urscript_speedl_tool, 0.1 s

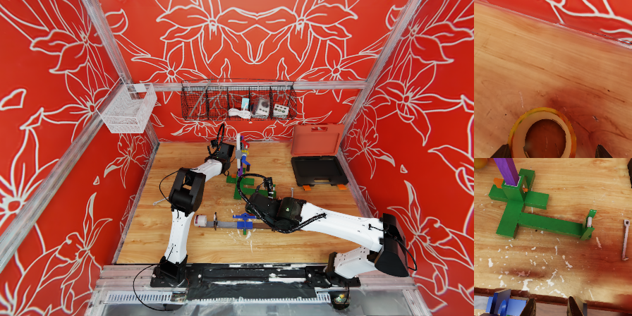R 108 707 367, -4 73 68, 100 -1 7, 24. L -126 820 694, -32 64 70, 92 1 40, 68. Camera 881, -1 76 65, 100 1 0

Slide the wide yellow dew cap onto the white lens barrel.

speedl(in_tool([0.000, 0.000, 0.000, 0.00, 0.00, 0.00]), a=5) # right
rq_move(192) # right
speedl(in_tool([0.003, 0.004, 0.023, -0.01, -0.01, -0.02]), a=5) # left
rq_move(73) # left
